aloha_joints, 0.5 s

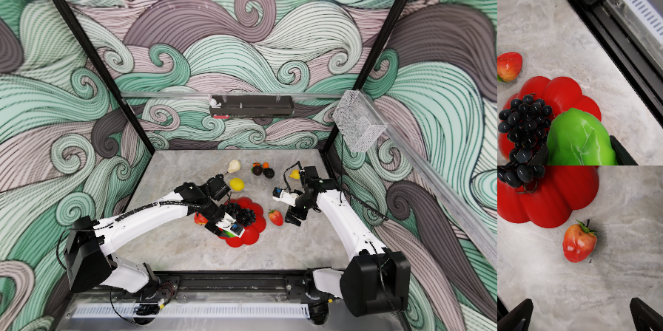R joints 5 78 62 -64 -14 -58, 254 -238 138, 15 26 -95, 90 -43 3, 93. L joints -46 92 73 -56 28 74, 170 4 152, -19 -49 -85, -83 54 -13, 50. Camera -58 -62 799, 65 0 -76, 0 -100 0
[-0.808, 1.600, 1.268, -0.984, 0.495, 1.300, 0.53, 0.093, 1.370, 1.080, -1.114, -0.253, -1.020, 0.99]

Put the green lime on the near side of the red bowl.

[-0.935, 1.668, 1.125, -0.856, 0.564, 1.475, 0.48, 0.093, 1.370, 1.080, -1.114, -0.253, -1.020, 1.00]
